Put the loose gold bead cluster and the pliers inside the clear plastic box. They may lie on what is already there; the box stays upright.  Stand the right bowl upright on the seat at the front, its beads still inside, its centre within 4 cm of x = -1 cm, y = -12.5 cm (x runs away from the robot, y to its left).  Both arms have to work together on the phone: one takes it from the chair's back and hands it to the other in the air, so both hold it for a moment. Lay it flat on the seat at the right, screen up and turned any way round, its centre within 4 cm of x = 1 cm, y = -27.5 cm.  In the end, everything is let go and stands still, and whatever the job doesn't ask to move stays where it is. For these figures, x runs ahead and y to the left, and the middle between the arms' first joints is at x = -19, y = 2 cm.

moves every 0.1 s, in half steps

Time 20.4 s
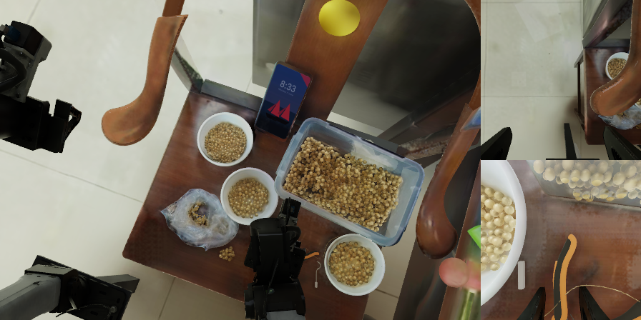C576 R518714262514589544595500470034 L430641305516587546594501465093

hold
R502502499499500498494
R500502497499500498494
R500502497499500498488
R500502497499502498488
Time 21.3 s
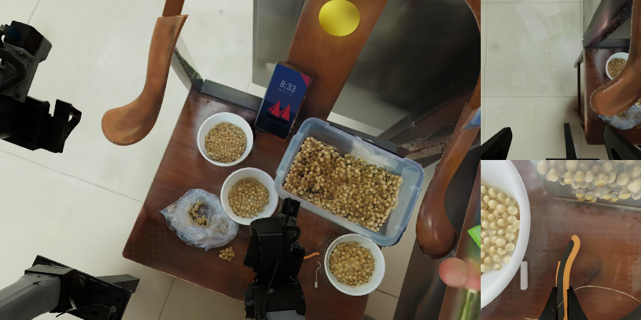C576 R518714262513588545595501470010 L430641305516587546594501465093

R503500497499502498495
R503500497499502498495
R503500497499502498504
R503500497
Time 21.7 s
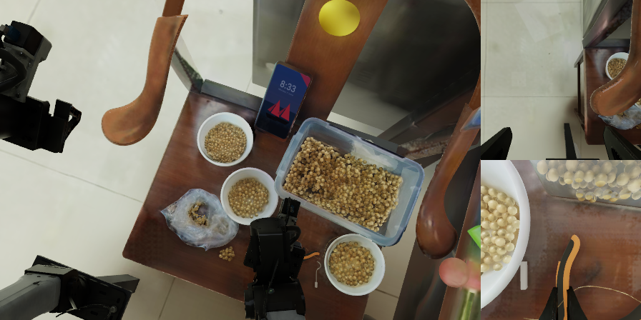C576 R518714262513588545595501470009 L430641305516587546594501465093

R503500497
R503500497
hold
R502480509504502499500
R500460518510500499500
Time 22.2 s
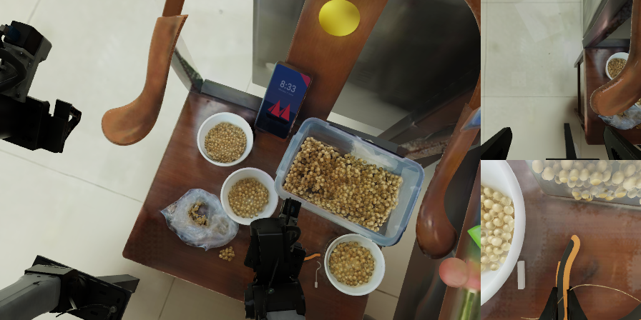C576 R518714261515589543595500469010 L430641305516587546594501465093

R497458515510500499500
R492460515513498503500
R490460522514498504500
R488462523514496504500
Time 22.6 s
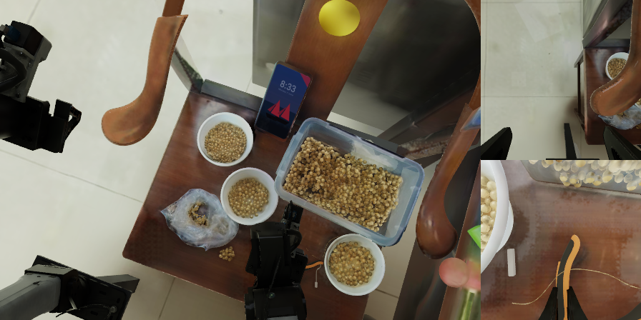C576 R519713257516590539595497468010 L430641305516587546594501465093

R487466522511496504500
R487466522511496504500
R486466527514496504500
R486466530515496506500
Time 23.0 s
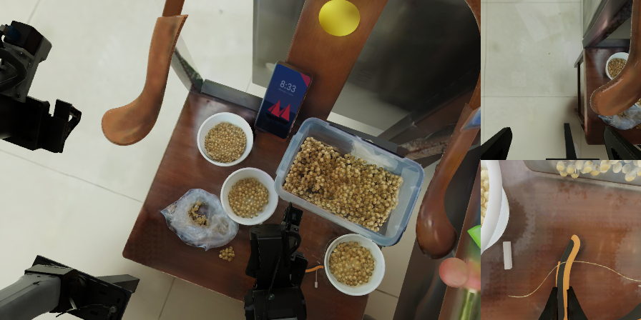C576 R519713256517591538595496468010 L430641305516587546594501465093

R487466532515496506500
R487466532515496506500
R486466533517496504500
R486466533517496504500
R489470530514496504500
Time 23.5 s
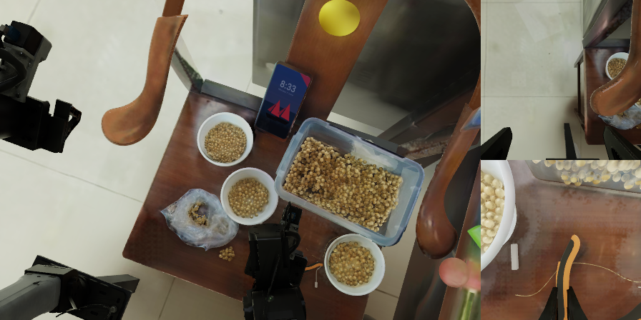C576 R519711257516590540595497468010 L430641305516587546594501465093

R491478523511498504500
R493488514505498503500
R492494506
R495498504
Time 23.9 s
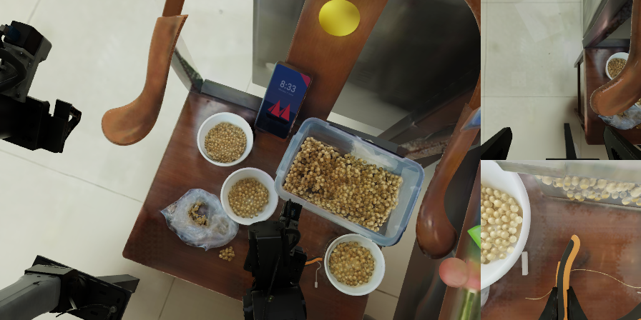C576 R518709259515589543595499469010 L430641305516587546594501465093

hold
hold
hold
hold
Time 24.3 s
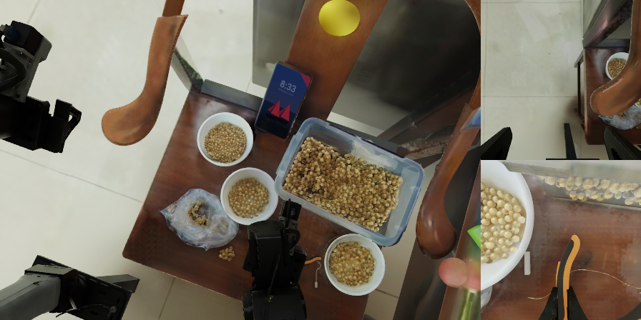C576 R518709260514589544595500469010 L430641305516587546594501465093

hold
R492472496
R482446491
R472416492
R472402495504506499500
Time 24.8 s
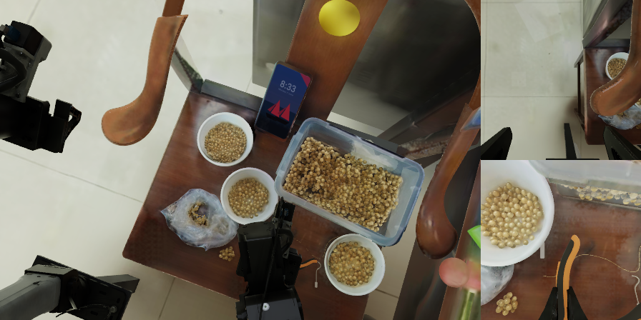C576 R513700257512590542596500472010 L430641305516587546594501465093

R499400511503518497500
R526404528502530496500
R553434542500538494500
R571466547498542494500
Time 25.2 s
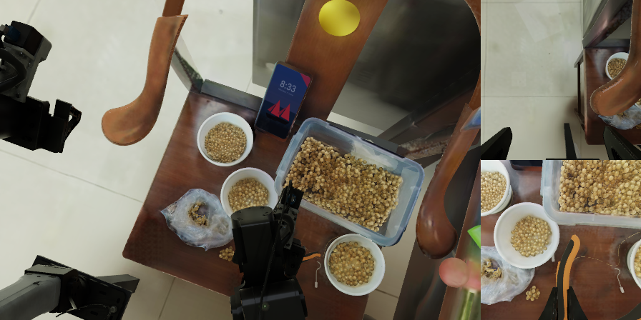C576 R513684262514589543593503464010 L430641305516587546594501465093

R578488539495540494500
R579490538495538494500
R582488541495538494500
R578490539495536494500
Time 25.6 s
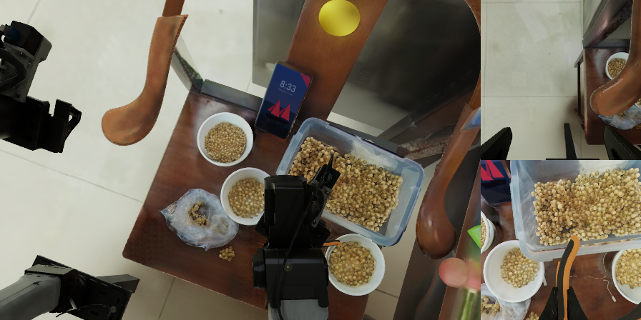C576 R524681270523589539584503446010 L430641305516587546594501465093

R578502537495538494500
R581510537493542495500
R571514529493538495500
R573522530495540494500
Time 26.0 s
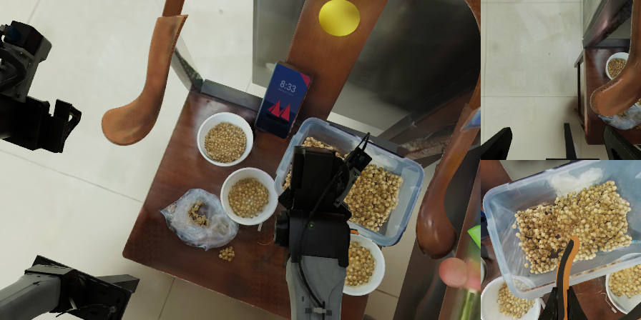C576 R536681278530590532571501430010 L430641305516587546594501465093

R575528531496542495500
R569528526496538495500
R570532525495540494500
R574534529496542493500
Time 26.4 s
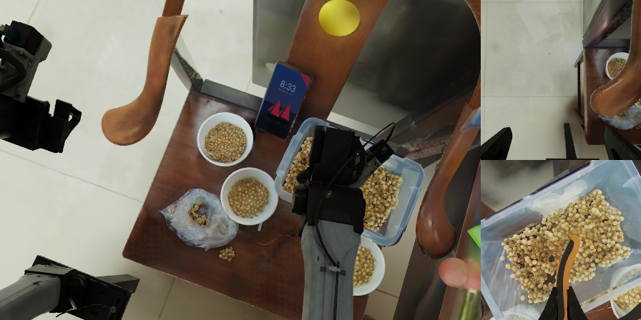C576 R545685284535590526558501418010 L430641305516587546594501465093

R567530524498538494500
R556552505493534495500
R546566495492528494500
R541578489491526495500
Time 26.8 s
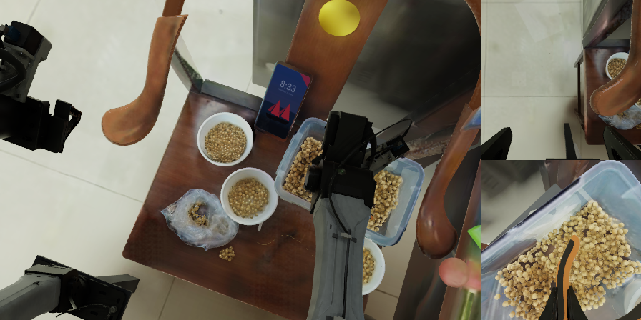C576 R552691290539589523546503411010 L430641305516587546594501465093

R532568479486520496500
R523570468485514497500
R517570467486510496500
R513572466483508496500
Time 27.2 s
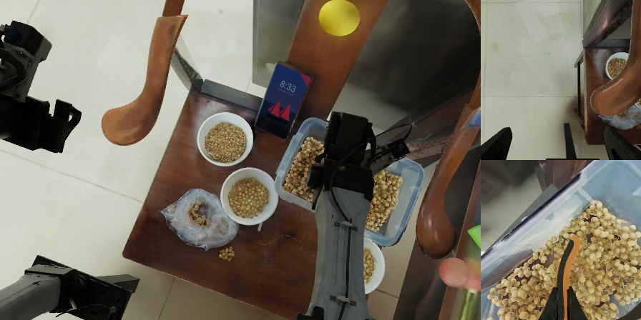C576 R553697291540589522542504409010 L430641305516587546594501465093

R512568461482508497500
R510562463483508496500
R512556464486506496500
R512548464485506497500
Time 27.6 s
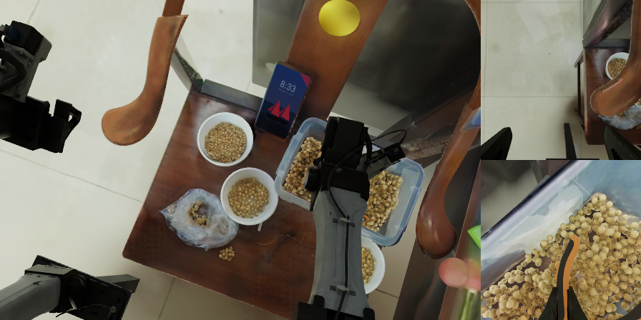C576 R554701290540589522541504409010 L430641305516587546594501465093

R511544470486506496500
R515540477489506496500
R516540481492506494500
R515540477491506495500
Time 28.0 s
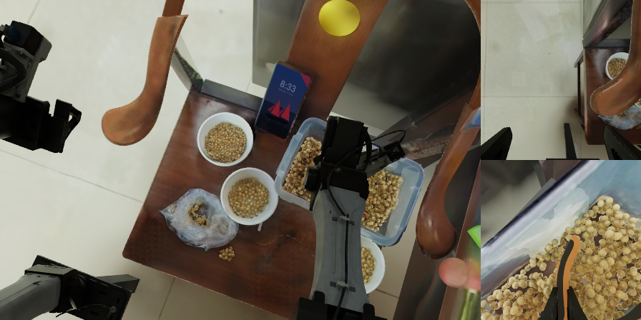C576 R554702292541588524541506409010 L430641305516587546594501465093

R511540470486506496500
R510538465485506497500
R510538465485506497500
R510536465485506497500
R510536465485506497500
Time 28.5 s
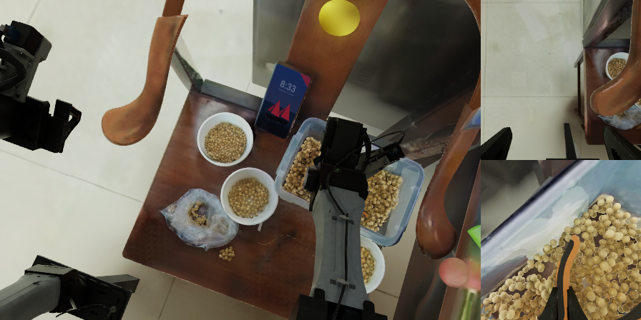C576 R554704291541588523540505409010 L430641305516587546594501465093

R510530471487506497500
R509516482493504498521
R505506491496502498521
R502504496499500498512
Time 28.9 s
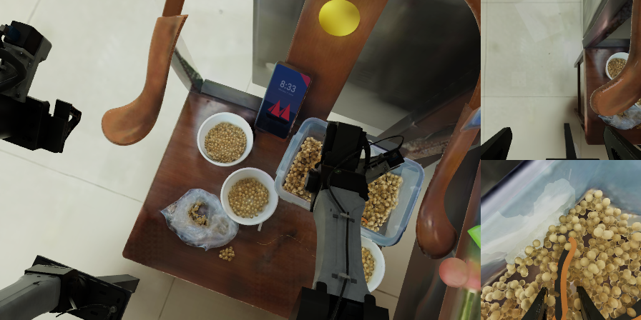C576 R556706289543588519539501408029 L430641305516587546594501465093

R499504496
R497504497
hold
R498498504
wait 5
R498466510506500500500
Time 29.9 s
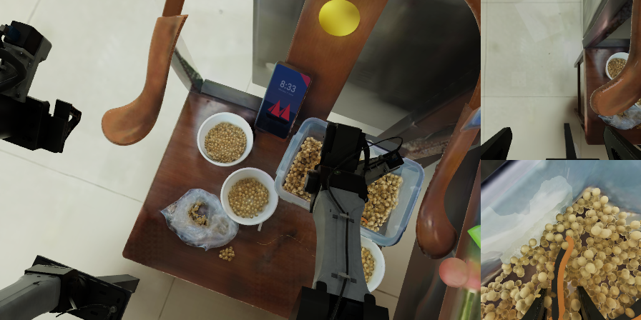C576 R556707288543588518538500408029 L430641305516587546594501465093

R496434517510500499500
R486394514512500498500
R477354516517500496500
R462344511520490496500
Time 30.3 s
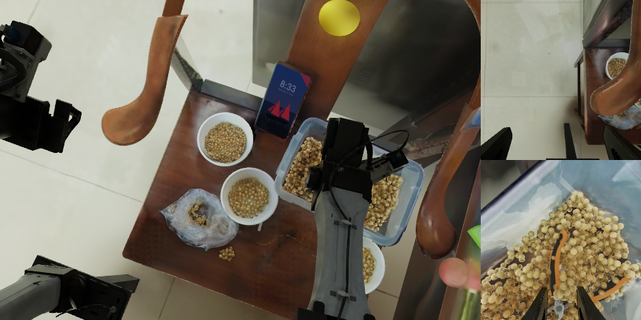C576 R554699285542590514538496408030 L430641305516587546594501465093

R449354501520482496500
R442408481512470498509
R437452469504462499509
R450482472498466501500
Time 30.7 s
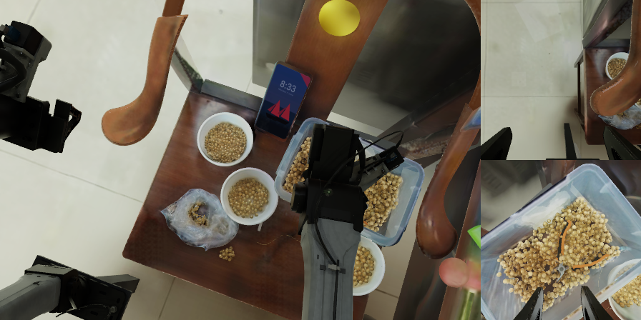C576 R546683282541588524549501413038 L430641305516587546594501465092

R443494470496460501505
R436492467497454503505
R424488462498448504508
R422486463500446503506
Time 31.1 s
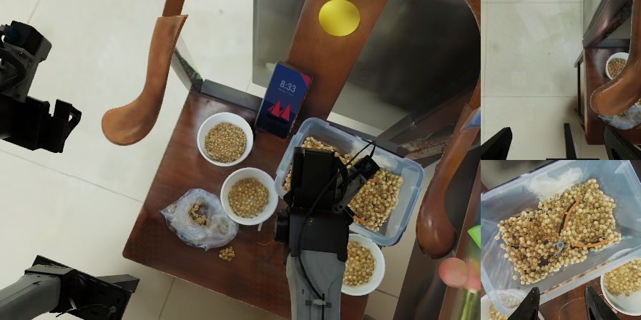C576 R537683275535589529566499425047 L430641305516587546594501465092

R421498462498444504500
R420508460495444504500
R420516460495444504500
R418520462497444505500
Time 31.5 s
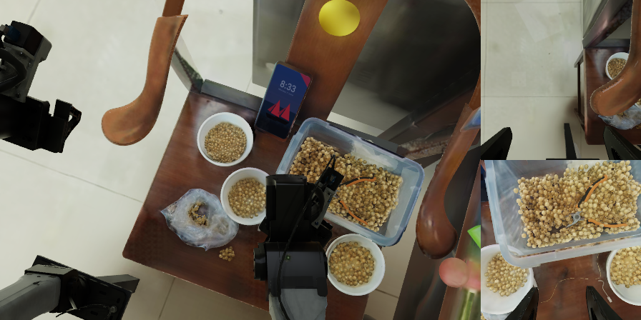C576 R526686268526590535583497444048 L430641305516587546594501465092

R418522459497444505500
R418524459497444505500
R418526459497444505500
R420526458497444505500
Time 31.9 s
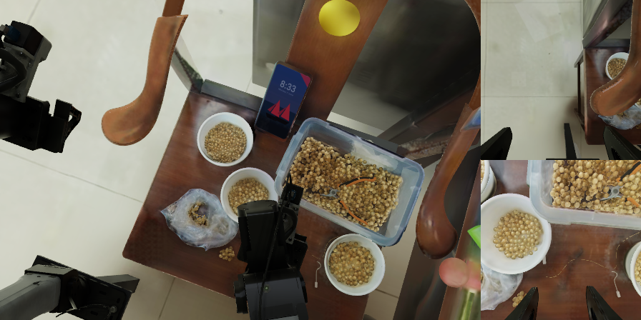C576 R516690262517591537594497466048 L430641305516587546594501465092

R419528456498444507500
R423526458498448507500
R443516470498462507500
R451512473500466506500
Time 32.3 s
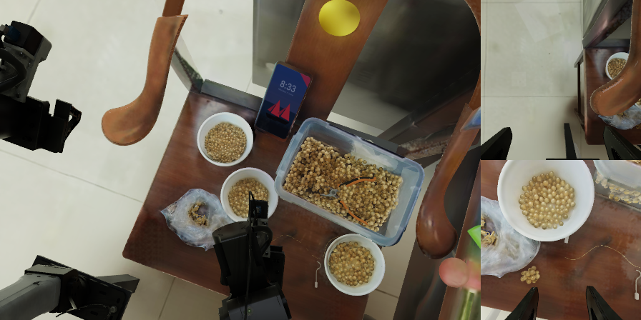C576 R505696255506592538600498491048 L430641305516587546594501465092

R453512475500468506500
R454512473498470504500
R458510478498474504500
R469506485500480506500
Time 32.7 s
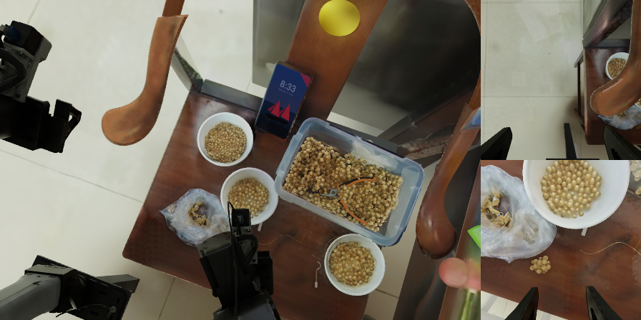C576 R500698252501593537600497503048 L430641305516587546594501465092

R473504486500482506500
R476504487500484506500
R473504486500482506500
R474504485500484506500
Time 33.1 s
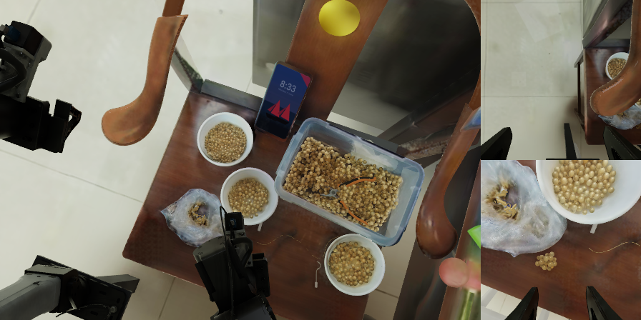C576 R498700250499593537600498509048 L430641305516587546594501465092

R474504485498484504500
R474504485498484504500
R478502490500486506500
R484500493500490506500
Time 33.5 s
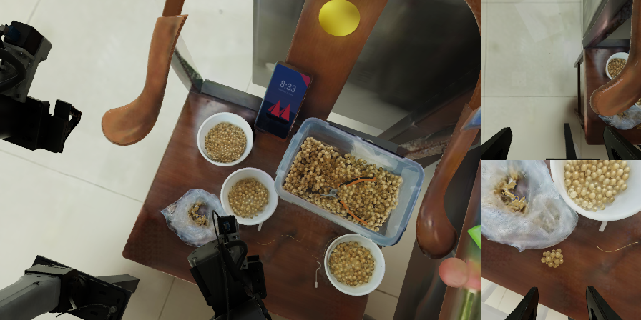C576 R496701249498593536599498513048 L430641305516587546594501465092

R486498493500492506500
R488498495501492504500
R488498495501492504500
R488496495501492504500
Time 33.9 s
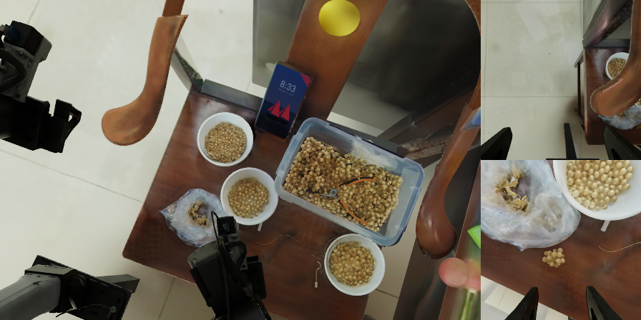C576 R496701249497593536599498514048 L430641305516587546594501465092

R489496496500494503500
R492498496
R496500498
hold
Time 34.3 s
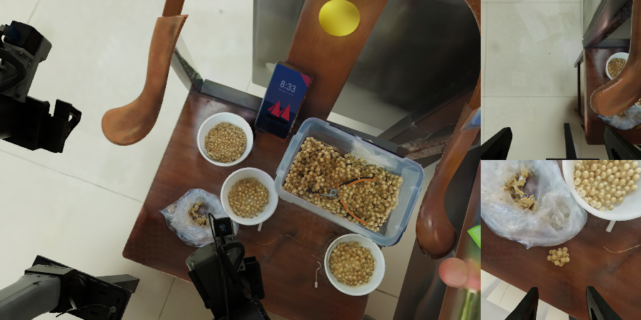C576 R494701249495593536599499516048 L430641305516587546594501465092

hold
hold
R498522507499500498500
R496540511496500498500
R500546506493500495500
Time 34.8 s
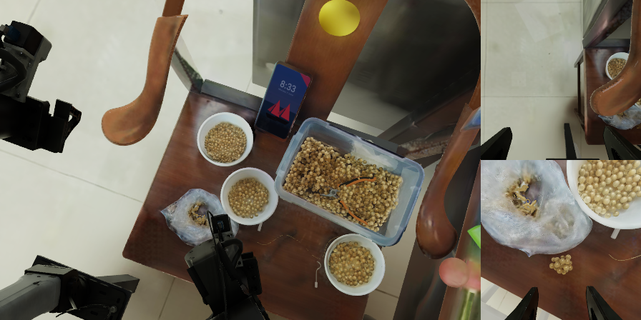C576 R493703250494593537599500517048 L430641305516587546594501465092

R503544503492500496500
R501538507
R501536507
R504534502
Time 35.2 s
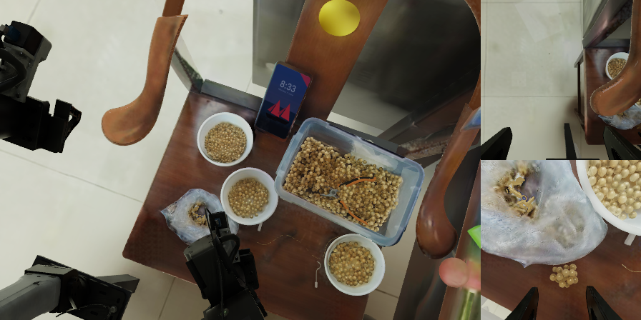C576 R492708252494593536598500518048 L430641305516587546594501465092

R504528502
R505524503
R507522505499502498500
R505522506
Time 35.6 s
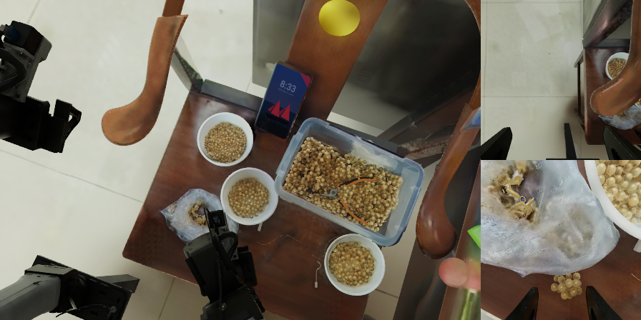C576 R491711253493593536598500519048 L430641305516587546594501465092

R508522506499504498500
R508520504
R510514499
R510510499
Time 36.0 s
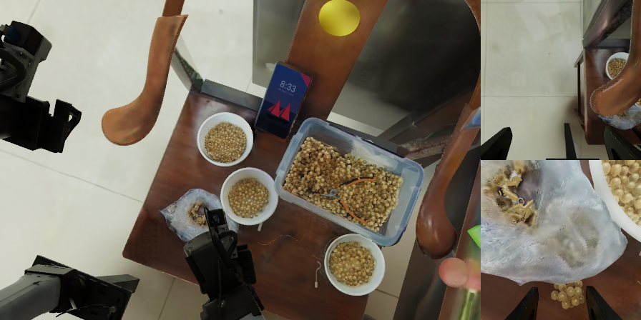C576 R491713254493593537598500519048 L430641305516587546594501465092

R510510499
R510510499
R510510499
R509506498
R504504499500502500495
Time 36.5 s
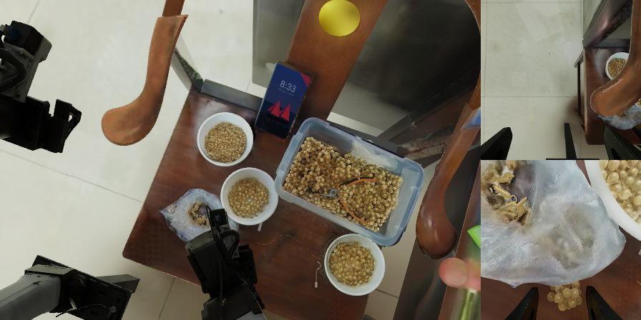C576 R492714254494593536598500518047 L430641305516587546594501465092

R503502500500500500495
R503502497500500500492
R503502497499500498492
R503502497499500498492
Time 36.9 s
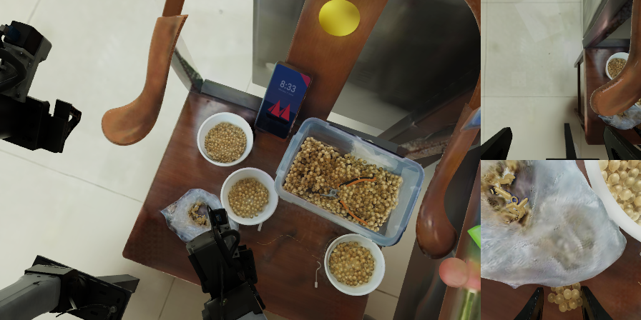C576 R491714254493593536598501517036 L430641305516587546594501465092

R503502497500500497492
R502502499499500498492
R503502497499500498492
R502502499499500498492
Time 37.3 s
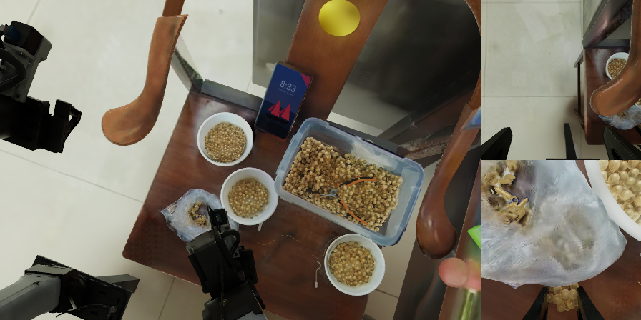C576 R491714254493593536598501518028 L430641305516587546594501465092

R502502499500500497492
R502502499500500497495
R503502497499500498506
hold
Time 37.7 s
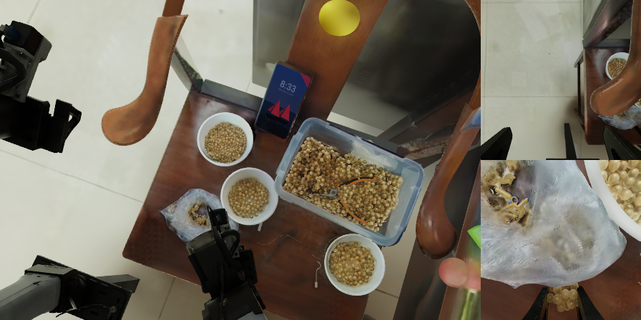C576 R491714254493593536598501518028 L430641305516587546594501465092

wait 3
R500476506506500500500
R499452514511500504500
R508430509511500504500
R510410515515500508500
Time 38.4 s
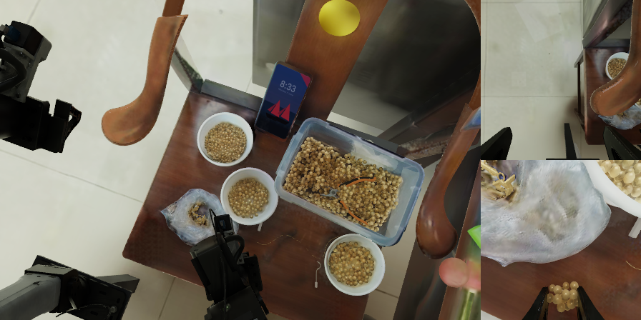C576 R495712250497595532599498517028 L430641305516587546594501465092

R505416525518500509500
R495434528516498510500
R493454519512498508500
R493458516509498508500
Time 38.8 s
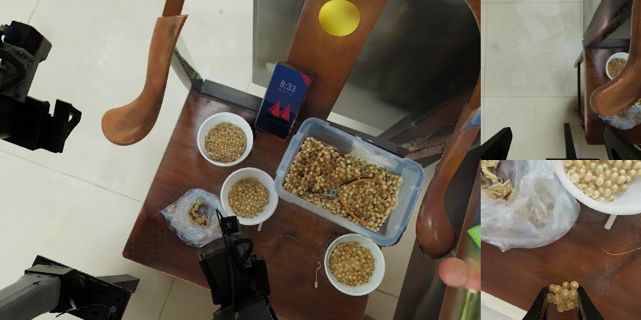C576 R498707248498595532599497517028 L430641305516587546594501465092

R491456518511498509500
R491456518511498509500
R488456523512498511500
R483458527513498512500
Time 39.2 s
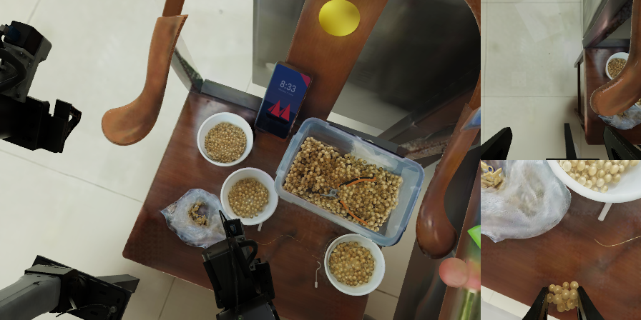C576 R500706247499595530598495517028 L430641305516587546594501465092

R480460530516498513500
R479460528515498511500
R479462528515498511500
R479462528513498512500
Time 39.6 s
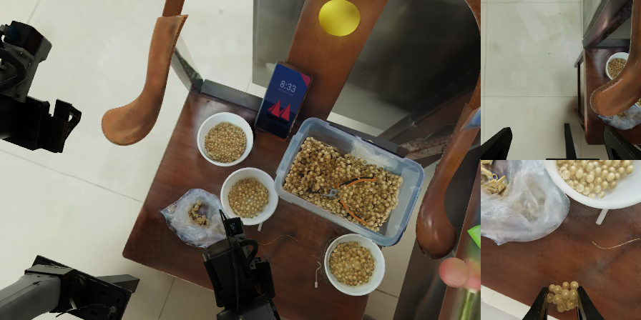C576 R500705248498595532599496517028 L430641305516587546594501465092

R482468523512498511500
R488482513506500508500
R492492506
R495496504
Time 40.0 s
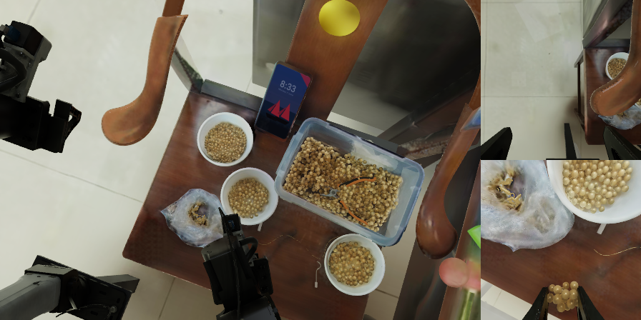C576 R498702250495593535598499517028 L430641305516587546594501465092

R498498504
hold
hold
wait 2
R514488514496500498500
